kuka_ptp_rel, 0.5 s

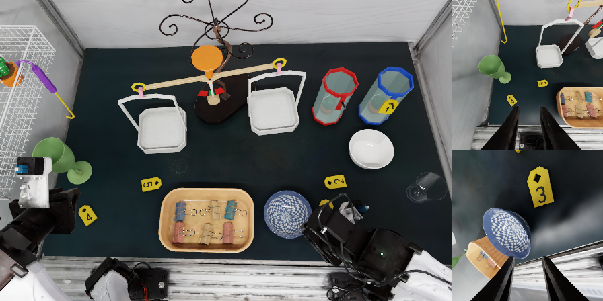R joints 54 48 31 -49 4 99, 123 -154 84, 29 29 -91, -65 -64 -41, 40. L joints 51 45 68 -81 33 42, 167 366 279, 71 -1 -71, -1 -100 0, 30. Camera 9 0 876, 39 7 -92, 2 -100 -7

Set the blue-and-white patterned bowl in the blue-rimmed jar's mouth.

R: PTP_REL {A1 -1.14, A2 0.91, A3 -1.30, A4 2.38, A5 -0.49, A6 -1.09}
R: GRIP(39.6)
L: GRIP(30.2)
